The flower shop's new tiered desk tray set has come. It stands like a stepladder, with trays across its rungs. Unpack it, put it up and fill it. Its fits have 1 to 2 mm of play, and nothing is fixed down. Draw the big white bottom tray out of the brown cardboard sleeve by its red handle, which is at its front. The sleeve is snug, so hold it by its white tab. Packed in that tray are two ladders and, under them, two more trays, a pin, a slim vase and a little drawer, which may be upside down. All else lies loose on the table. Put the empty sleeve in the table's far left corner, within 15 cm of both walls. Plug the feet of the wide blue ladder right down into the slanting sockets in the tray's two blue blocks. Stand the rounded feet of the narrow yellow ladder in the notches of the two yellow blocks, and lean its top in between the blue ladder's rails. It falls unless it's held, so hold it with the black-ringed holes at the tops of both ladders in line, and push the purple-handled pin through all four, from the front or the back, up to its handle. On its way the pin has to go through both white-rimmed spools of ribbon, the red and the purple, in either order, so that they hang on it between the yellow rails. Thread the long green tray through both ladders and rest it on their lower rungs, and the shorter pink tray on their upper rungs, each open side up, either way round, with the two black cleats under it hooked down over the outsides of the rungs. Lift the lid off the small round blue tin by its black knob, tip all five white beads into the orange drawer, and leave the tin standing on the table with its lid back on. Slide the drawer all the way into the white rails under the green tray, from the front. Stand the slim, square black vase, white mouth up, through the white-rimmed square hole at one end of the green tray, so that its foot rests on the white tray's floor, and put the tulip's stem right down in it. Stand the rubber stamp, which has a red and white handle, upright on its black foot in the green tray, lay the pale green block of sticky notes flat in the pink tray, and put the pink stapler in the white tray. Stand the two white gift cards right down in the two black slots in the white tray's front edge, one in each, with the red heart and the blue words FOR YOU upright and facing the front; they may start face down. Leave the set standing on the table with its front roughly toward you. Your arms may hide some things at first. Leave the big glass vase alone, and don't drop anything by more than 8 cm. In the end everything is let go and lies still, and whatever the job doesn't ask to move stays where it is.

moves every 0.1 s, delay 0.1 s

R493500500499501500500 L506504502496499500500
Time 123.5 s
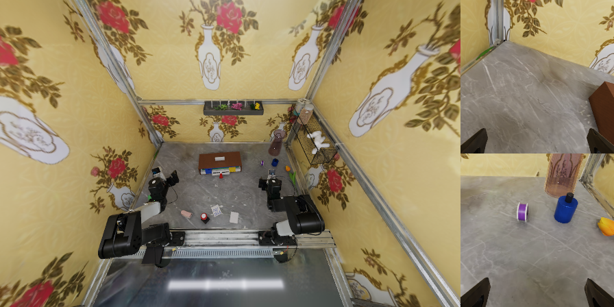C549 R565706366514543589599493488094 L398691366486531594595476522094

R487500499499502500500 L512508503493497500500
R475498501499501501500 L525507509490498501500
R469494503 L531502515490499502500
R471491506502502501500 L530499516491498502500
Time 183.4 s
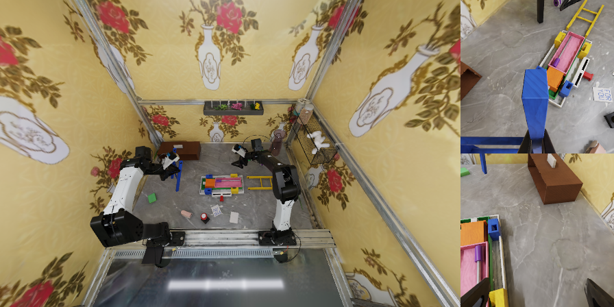C549 R501684389418552524522491597093 L426663352562568539554500416010

R478517471498493488500
R478522469498493489500
R479525469497493489500
R479528467496493489500
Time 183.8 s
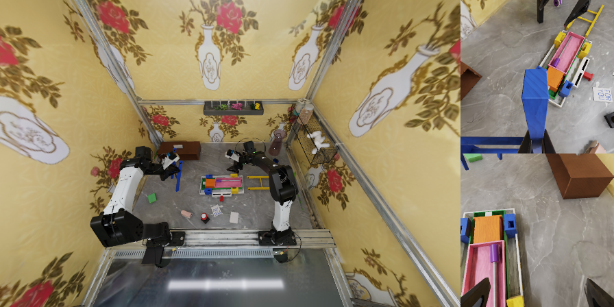C549 R494691381422561515513493599093 L426663352562568539554500416010

R479527469497493489500
R480530469496493489500
R488524478497495492500
R490525480497496492500
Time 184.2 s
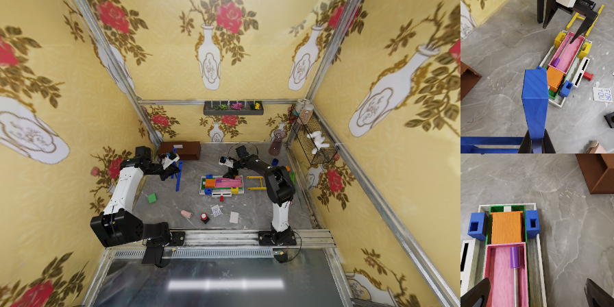C549 R486696372426567508505494600093 L426663352562568539554500416010

R492526481496496492500
R491528480496496492500
R490526480496495493500
R492524481496496494500
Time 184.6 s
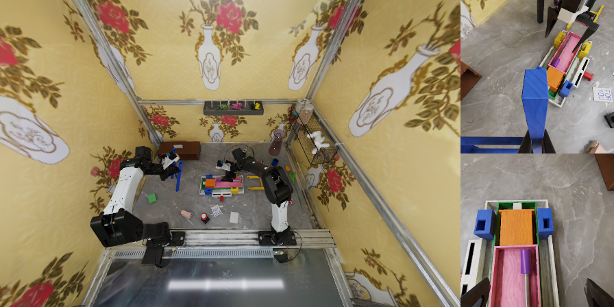C549 R483700368429570504502496600093 L426663352562568539554500416010

R496519487497497495500
R497517489497498495500
R497516489498498496500
R496517488497497496500
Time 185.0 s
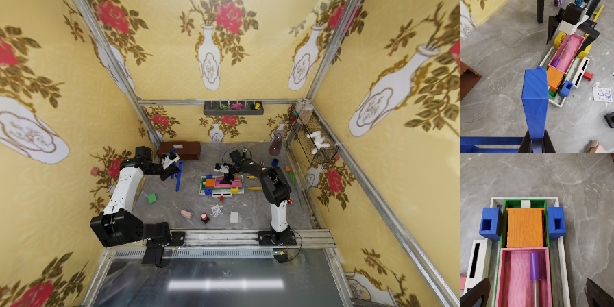C549 R482703366430572502500497600093 L426663352562568539554500416010

R495517487497497496500
R495516488497497496500
R496515489498498496500
R498513491498498496500
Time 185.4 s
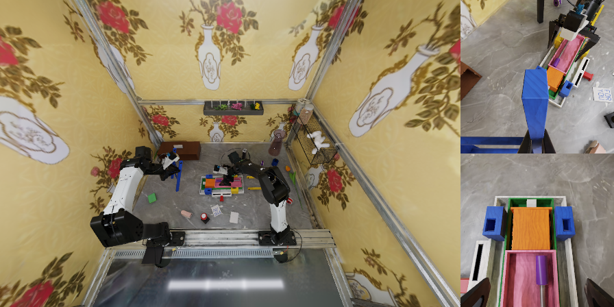C549 R480704364431573500498498600093 L426663352562568539554500416010

R499512492498499496500
R500511494498499497500
R500511494498499497500
R500511493498499497500
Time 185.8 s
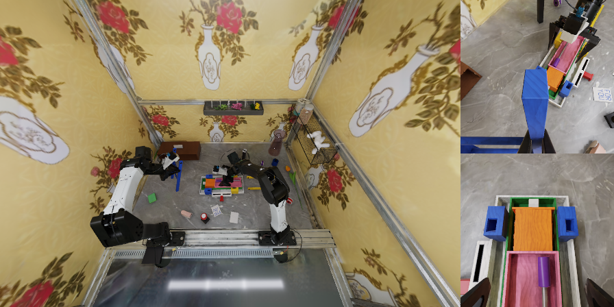C549 R480705363432573500498498600093 L426663352562568539554500416010

R500511494498499497500
R500510494498499497500
R500507495
R501503497
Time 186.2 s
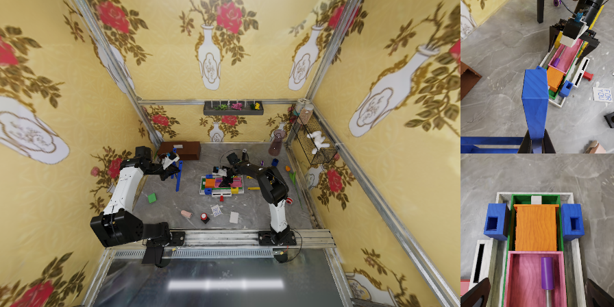C549 R480707362434575498497500600093 L426663352562568539554500416010

hold
hold
hold
hold
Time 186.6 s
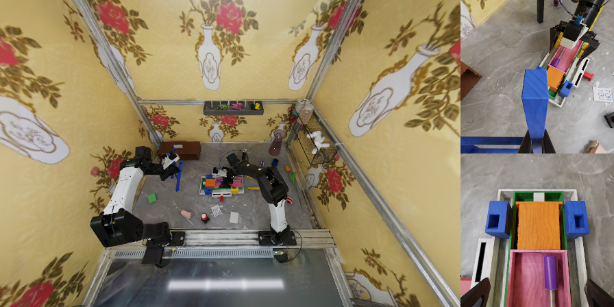C549 R480708361434575498497500600093 L426663352562568539554500416010

R498505502501500501500
R497510504502500502500
R497517503
R496518504
R496515504
R495509505503500502500
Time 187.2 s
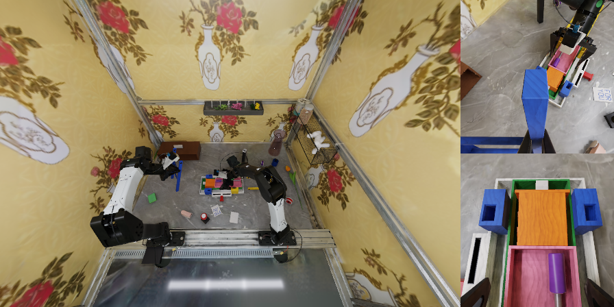C549 R481714361435576497497501600093 L426663352562568539554500416010

R495506505503500502500
R495506504
R496508503
R497509503501500501500
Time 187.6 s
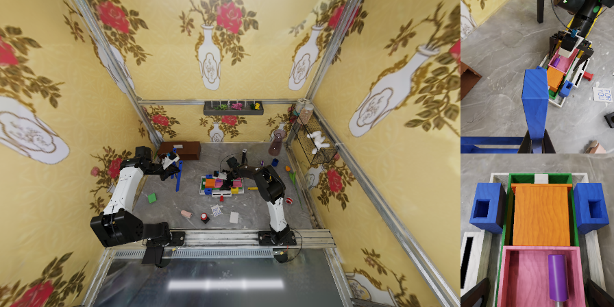C549 R480717361434575497497500600093 L426663352562568539554500416010

R497508503
R497504504
R497500504
R497499504
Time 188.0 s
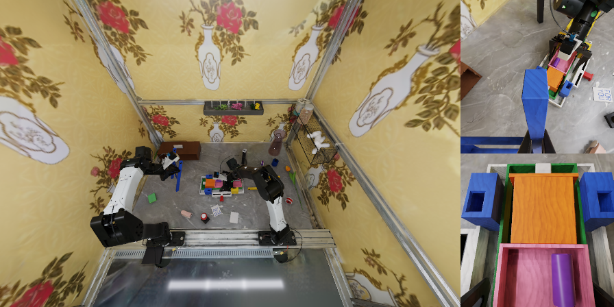C549 R480719361435576497497501600093 L426663352562568539554500416010

R497499503
R497499503
R498499502
hold
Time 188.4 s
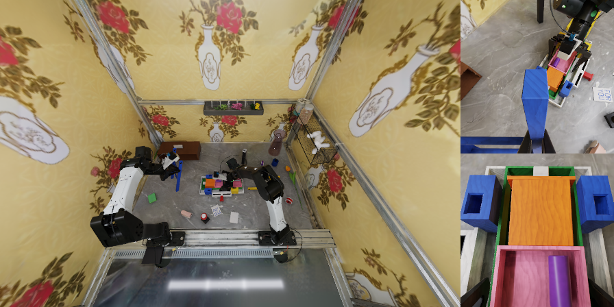C549 R480719362434575498497499600093 L426663352562568539554500416010

hold
hold
hold
R500500500499500500460
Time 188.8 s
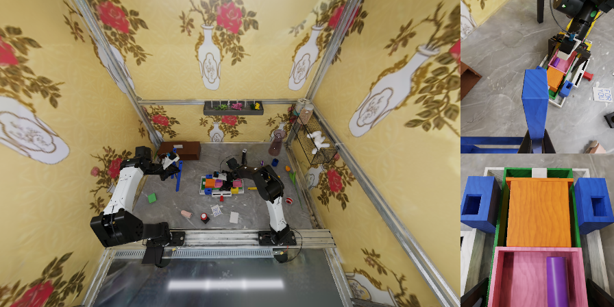C549 R480719362434575498497499600093 L426663352562568539554500416010

R500500500499500500460
R500500500500500500460
R500500500500500500460
R500500500500500500460
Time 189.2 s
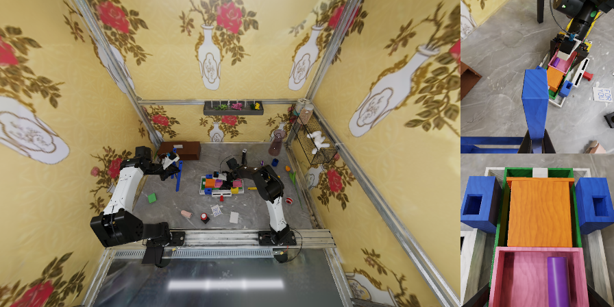C549 R480719362434575498496499600078 L426663352562568539554500416010

R501493499499500499490
R502486497498500499490
R502476496
R502467497
R501454499
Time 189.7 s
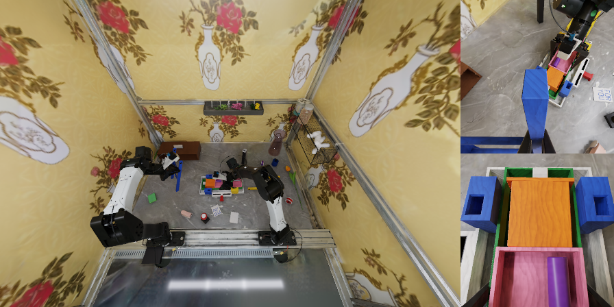C549 R480718361435576496497502600078 L426663352562568539554500416010

R499443501
R496441508503500503490
R495446513504500504490
R492461523503500503490
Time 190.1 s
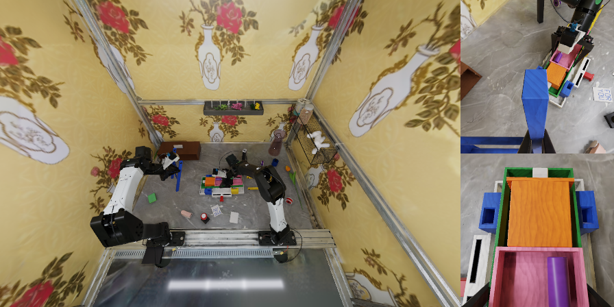C549 R480709362437577495497504600078 L426663352562568539554500416010

R488471533503500503490
R483480542503499503490
R485491543
R491494534
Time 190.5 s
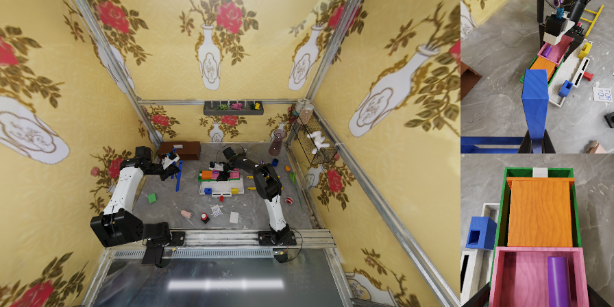C549 R474705373436577497497501600078 L426663352562568539554500416010

R490491534
R489486535501499503490
R488484533503499504490
R491490529503499504490
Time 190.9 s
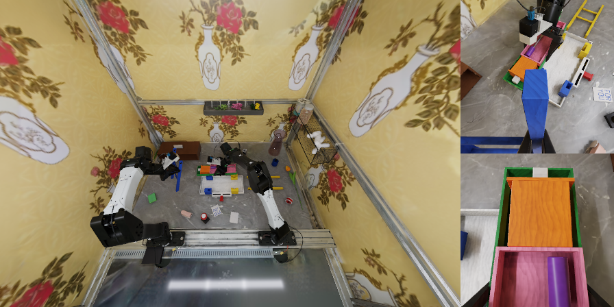C549 R469707386436577498497500600078 L426663352562568539554500416010

R493496525502499504490
R496506520502499504490
R499512514501500503490
R501511509501499503490
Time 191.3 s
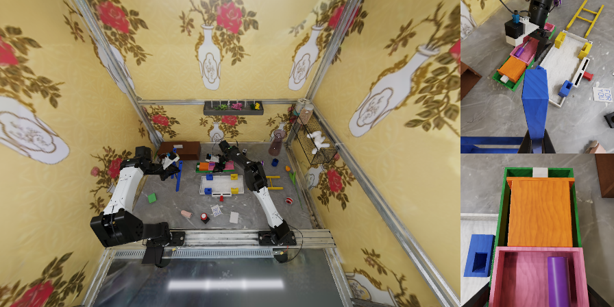C549 R467712391436577498497501600078 L426663352562568539554500416010

R500507509502499504490
R499505509503499505490
R500502509503500505490
R499500509503500505490
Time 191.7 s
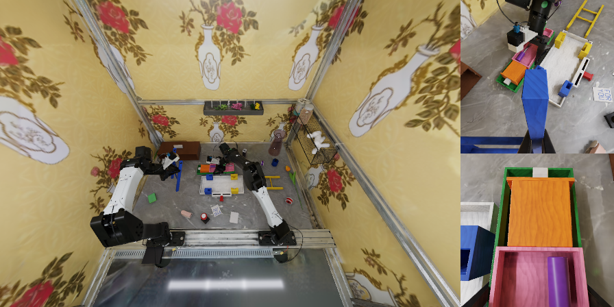C549 R468718391437577497497501600078 L426663352562568539554500416010

R499496509503499505490
R499496508502499505490
R500496507502499504490
R500499506501500504490
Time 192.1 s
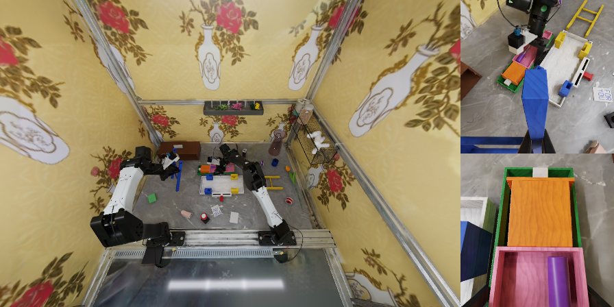C549 R467719392436577497496500600078 L426663352562568539554500416010

R500501505501500503490
R501501504
R502500503
R502500503
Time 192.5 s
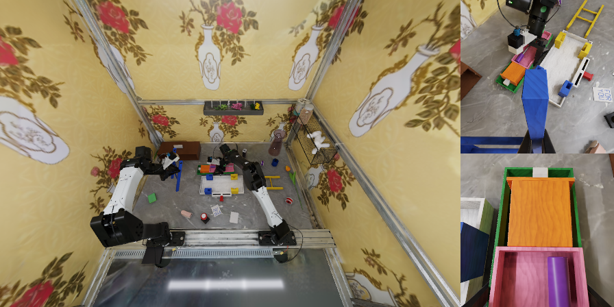C549 R467720392435576498496499600078 L426663352562568539554500416010

R503500503
R503500502
R503500502
R503500502
R502499502
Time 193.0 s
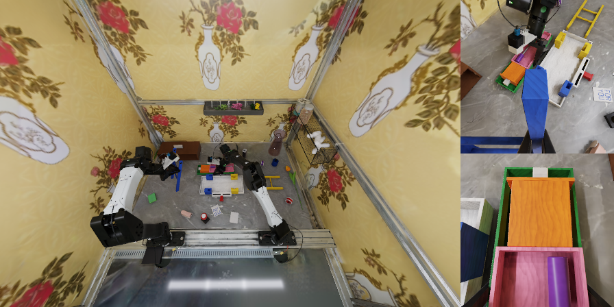C549 R467720393434575498496500600078 L426663352562568539554500416010

R502499502
R501499502
hold
hold
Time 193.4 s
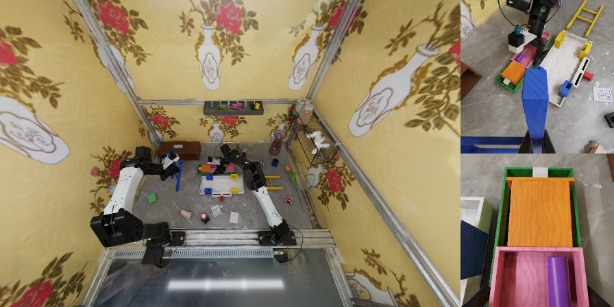C549 R467720393434575498496500600078 L426663352562568539554500416010

hold
R500499501500500500517
R500499501500500500517
R500499501500500500515
hold
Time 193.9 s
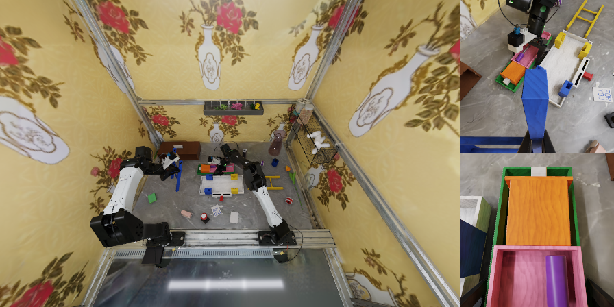C549 R468720394434575498497500600093 L426663352562568539554500416010

R498498498
R498499497
R502494496
R505488494499499499500
R510476494
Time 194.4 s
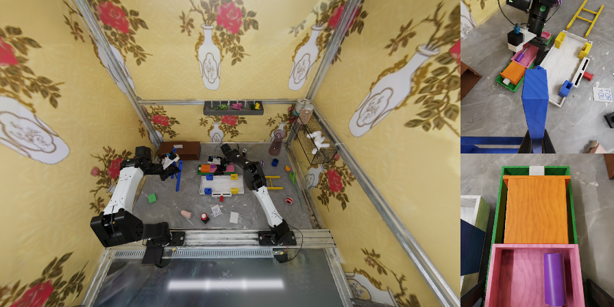C549 R468720393434575497497501600093 L426663352562568539554500416010

R514464495
R516450500
R516437503503500502500
R511436505505500503500
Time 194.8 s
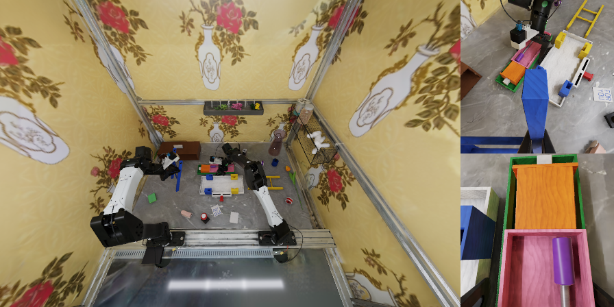C549 R473716393436577495497504600093 L426663352562568539554500416010

R509442502505499504500
R505459498504499503500
R503471496502499502500
R502475495503500504500
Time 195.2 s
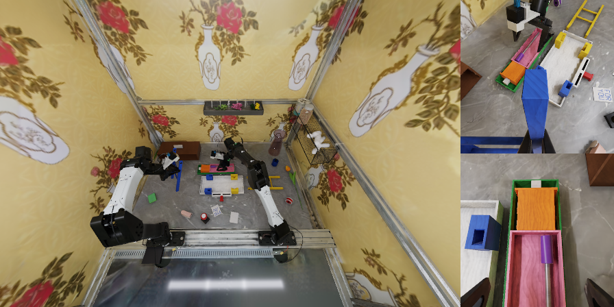C549 R475707394435576497497502600093 L426663352562568539554500416010

R502473494504500506500
R504472491505501508500
R504469493506502509500
R504468494507503510500 L508499500500502500491
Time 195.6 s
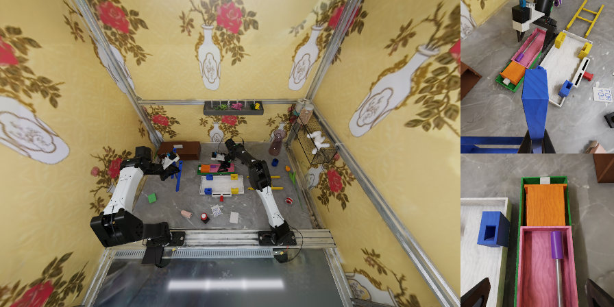C549 R477706389434575496498503600093 L426663352562568539554500416010

R503468495507503510500 L516498500500503500491
R502469496507503511500 L529497499500506500491
R501468498507503512500 L539496498500509500491
R499470500507503511500 L532496499500507500491
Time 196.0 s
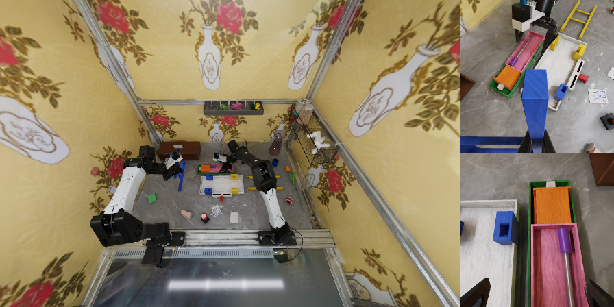C549 R479704387430572499500501600093 L435662351565568534547499412010

R502469495507503512500 L531495500501506500491
R506467489507504513500 L533494501501507501491
R508466485507505514500 L537493501502508501491
R512462481507506516460 L539492501502509501491
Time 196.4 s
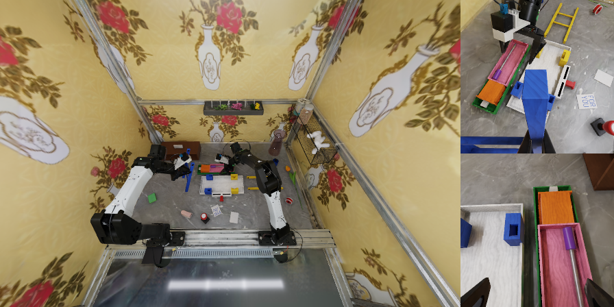C549 R483701381425566503505501600084 L448662348569568524534498406010

R514461478508506518460 L537492502502508500491
R517462472507507519460 L538492502502508500491
R510466484508505515472 L526493504502505500491
R509466484508505515482 L526493503502505500491
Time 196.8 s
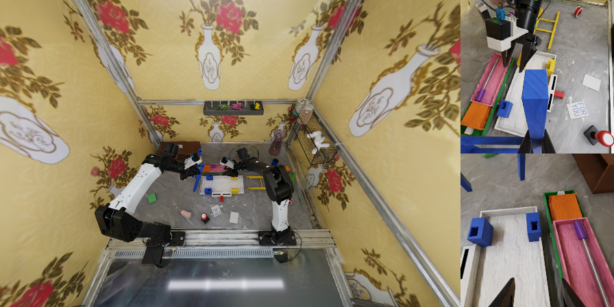C549 R489697372419558509511501599031 L459661347571568516524497403010

R511467481508505516495 L529492503502505500491
R519470469506506516500 L536492503503507500491
R514470478506505514500 L530493502503506500491
R512469480507504514500 L528493503503506500491
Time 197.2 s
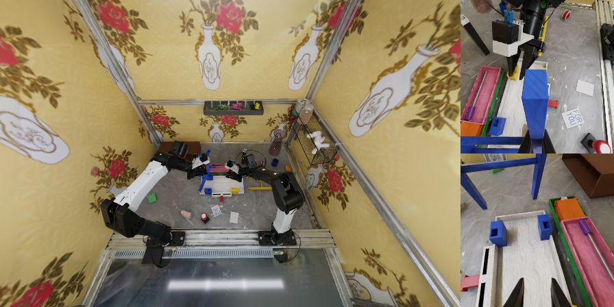C549 R494694363414549515518501598027 L469660346573568509515497401010

R513472477507504514500 L528492503503506500491
R518478471505505514500 L531491503503506500491
R512478480505504511500 L523494502502504500491
R509478486506503510500 L518494503502503500491
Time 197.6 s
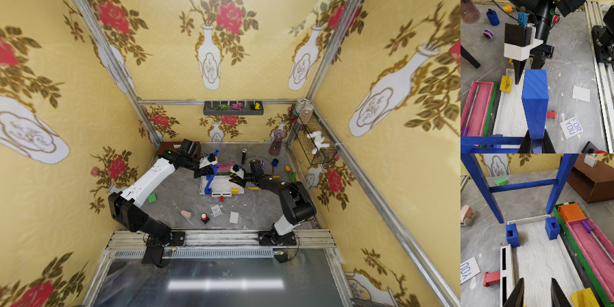C549 R499691355411540520523503597027 L478659345573568504507498400010

R508480487506503509500 L516494504502502500491
R509485485505502507500 L516494504502502500491
R505486490505501506500 L511496502
R501486497505501504500 L505497503
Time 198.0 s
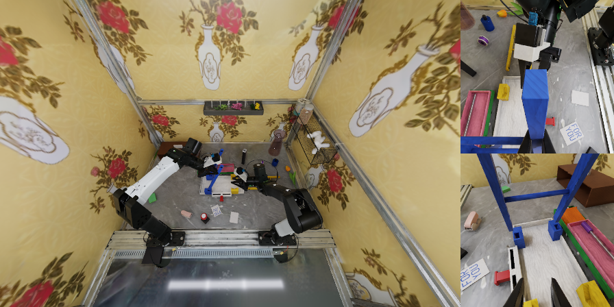C549 R501688352409535522525502597027 L482658345573568501504498400010

R501489498504501503500 L501501505
R501491498504501503500 L500505507503499500491
R501491498504500503500 L500507507503499499491
R501491498504500503500 L499510506
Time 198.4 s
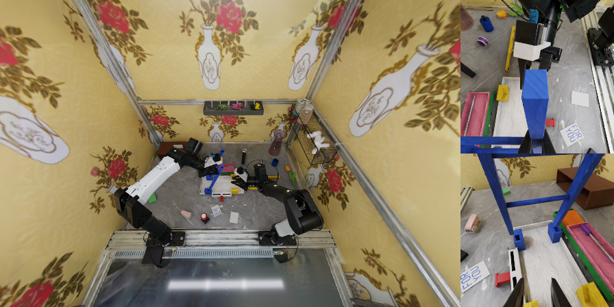C549 R501688352409534523525502597027 L482660345573568501504498400010

R501491498504500502500 L499509504
R501493499503500501500 L499506503503499500491
R501497500 L498504503
L498502503503499500491
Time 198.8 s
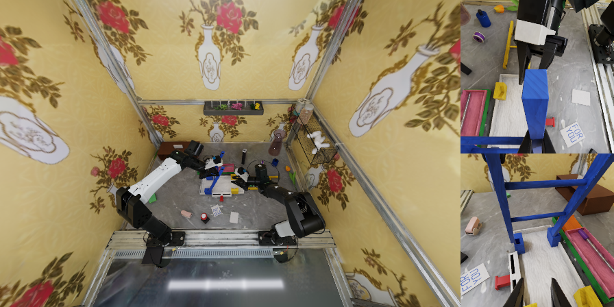C549 R502685351408531524525499597027 L482664345573569501504497400010

R500502500 L498499503503499499491
R500502500 L498497503503499499491
R500502500 L498497503503499499491
R500502500 L498497503503499499491
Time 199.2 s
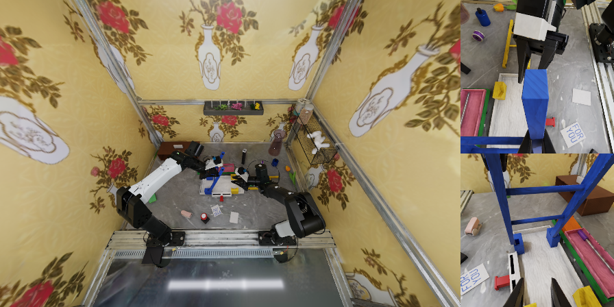C549 R502685351408531524525499597027 L482664345573569501504497400010

R500502500 L498497502503499499491
R500502500 L498497502
R500502500 L499497501
L499497501
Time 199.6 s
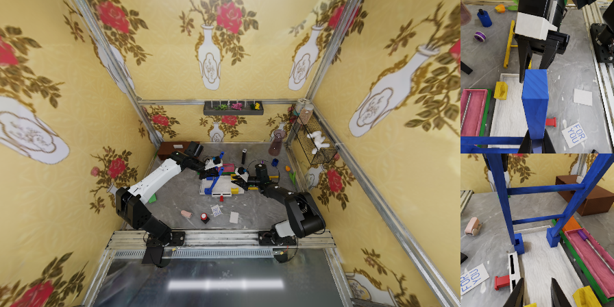C549 R502685351408531524525499597027 L482664346573568502505498400010

R500502500
hold
hold
hold
hold
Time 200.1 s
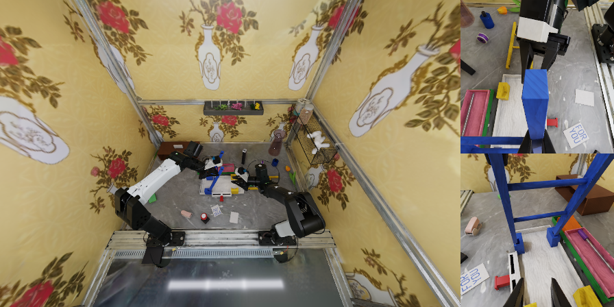C549 R502685351408532524525499597027 L482664346573568503505499400010

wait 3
L499502501500501501491
L497504502501502502491
L497504501501502502491
L498503501
L499503500
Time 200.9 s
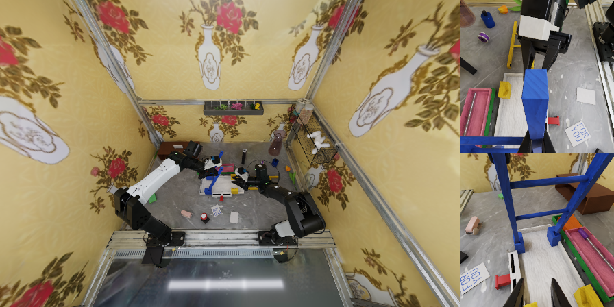C549 R502686351408532524525500597027 L481664346573568504504501400010

L500503500
L500502500
L500502500
hold
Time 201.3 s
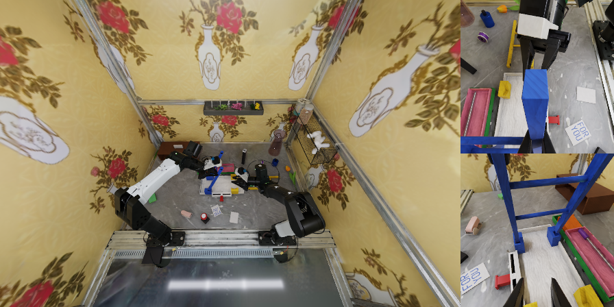C549 R502686351408532524525500597027 L480664346573569503503501400010

hold
L501501502
L502500502
hold
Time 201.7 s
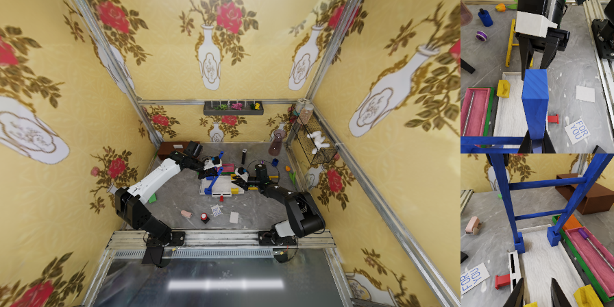C549 R502686351408532524525500597027 L481664346572569502503500400010

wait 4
L500502500
L499505500
L499507501
L500509501
L501511500500501499491
